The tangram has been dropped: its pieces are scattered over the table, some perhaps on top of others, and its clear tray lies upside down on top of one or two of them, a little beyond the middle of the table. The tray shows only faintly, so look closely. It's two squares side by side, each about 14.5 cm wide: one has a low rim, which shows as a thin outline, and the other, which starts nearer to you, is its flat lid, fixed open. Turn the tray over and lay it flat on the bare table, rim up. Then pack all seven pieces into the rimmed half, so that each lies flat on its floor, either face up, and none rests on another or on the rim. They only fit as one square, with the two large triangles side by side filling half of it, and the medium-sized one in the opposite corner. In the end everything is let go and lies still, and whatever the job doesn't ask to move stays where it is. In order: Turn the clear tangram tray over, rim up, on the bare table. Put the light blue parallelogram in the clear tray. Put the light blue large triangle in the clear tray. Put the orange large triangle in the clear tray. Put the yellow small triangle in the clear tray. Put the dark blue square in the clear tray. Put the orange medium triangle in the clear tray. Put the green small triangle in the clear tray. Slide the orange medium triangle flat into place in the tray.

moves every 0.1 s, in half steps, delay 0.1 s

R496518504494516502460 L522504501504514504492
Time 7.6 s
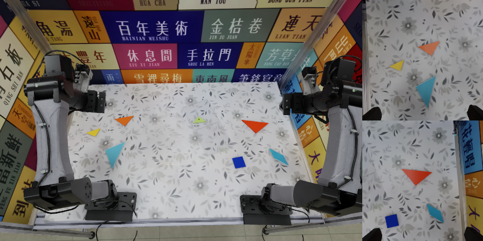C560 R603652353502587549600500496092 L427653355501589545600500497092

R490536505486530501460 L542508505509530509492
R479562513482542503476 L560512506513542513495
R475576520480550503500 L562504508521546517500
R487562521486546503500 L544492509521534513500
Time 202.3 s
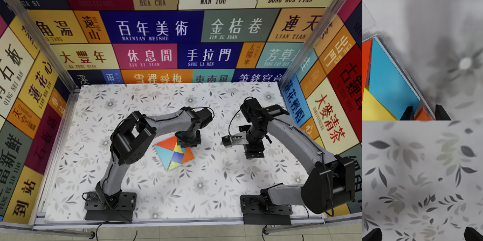C560 R571702333498600500495500600092 L514726346502600498600498504024

L496500496
L494500496
L494500496
L494500496
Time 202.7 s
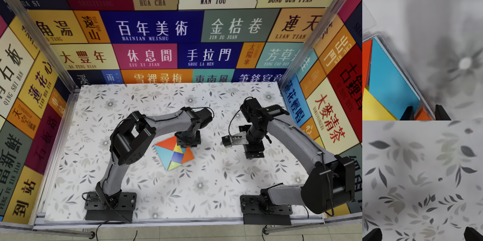C560 R571702333498600500495500600092 L514726346502600499600498504024

L494500498
L494500498
L494500498498500504495
L496500498498500504495
L496500498
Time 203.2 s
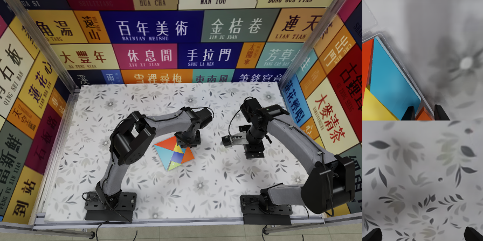C560 R571702333498600500495500600092 L514726346501600498600499504020

hold
hold
hold
hold
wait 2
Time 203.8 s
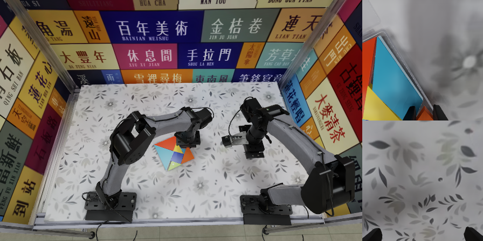C560 R571702333498600500495500600092 L513725346501600498600500504020

L504500502
L506500504
L508500505502500496493
L510500507502500496493
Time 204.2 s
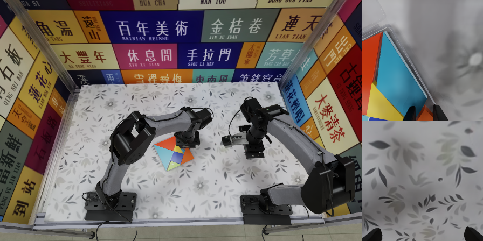C560 R571702333498600500495500600092 L512725345499600497600501504017

L510500507
L508500507
L508500505
L508500505
L508500505
L508500505
L508500505502500496507
L506500504
L506500504
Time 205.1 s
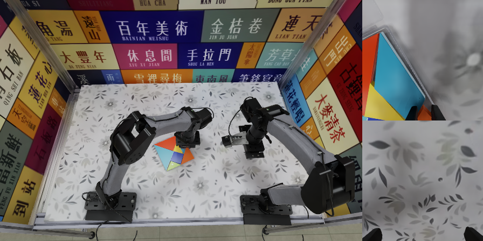C560 R571702333498600500495500600092 L513725345500600497600500504016

L504500504
hold
hold
hold
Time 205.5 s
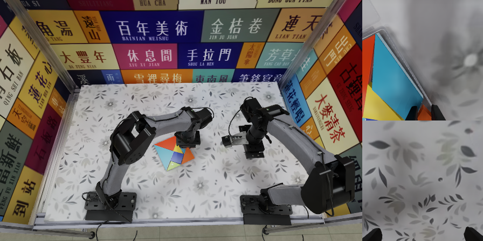C560 R571702333498600500495500600092 L513725345501600497600499504016

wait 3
L498498500498500500500
L498496498496500500500
L498494498492500497500
L502492498488502495500
L502492498482502493500
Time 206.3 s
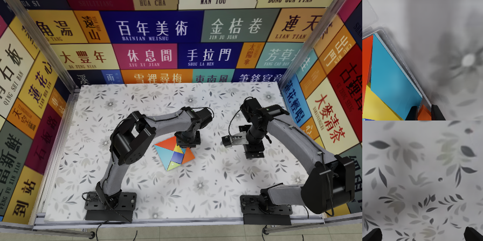C560 R571702333498600500495500600092 L514725345502600496600498504016

L502494500480504493500
L496496496482506497500
L495498490486508501500
L493498488488508503500
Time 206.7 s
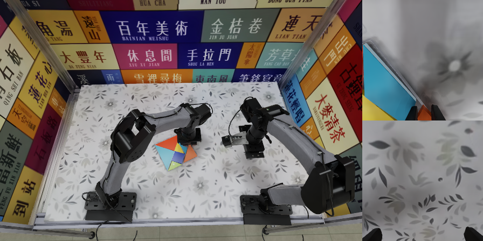C560 R571702333498600500495500600092 L516725347508599492600492504016

L493496490490506505500
L489498489492504505500
L487498487492504507500
L485498487492504507500
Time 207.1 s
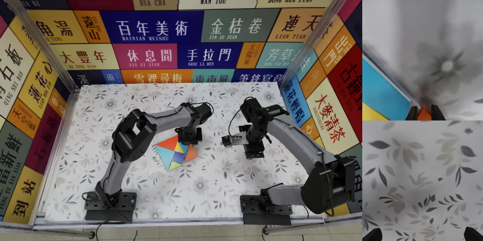C560 R571702333498600500495500600092 L517725347509599491600491502016

L485498487492502507500
L485498487492502507500
L485500487492502507500
L489500491494502506500
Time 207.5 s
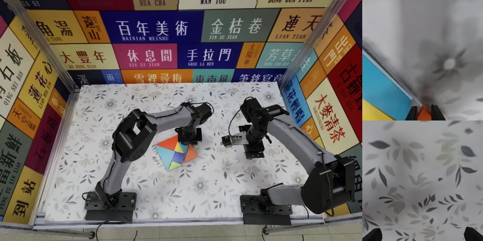C560 R571702333498600500495500600092 L517725347507599489600493501016

L492500495
L494500498
L498498500
hold
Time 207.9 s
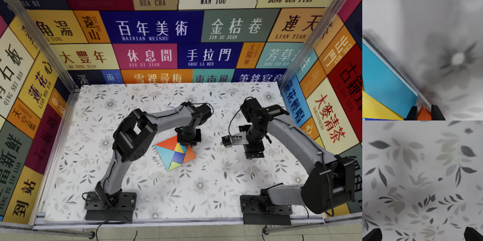C560 R571702333498600500495500600092 L515725346505599487600495500016

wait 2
L502498504502498496500
L504498506504498496500
L503498508508500495500
L505498510510500493500
L505500508515500491500
L507496510519500487500
L509496511519500489500
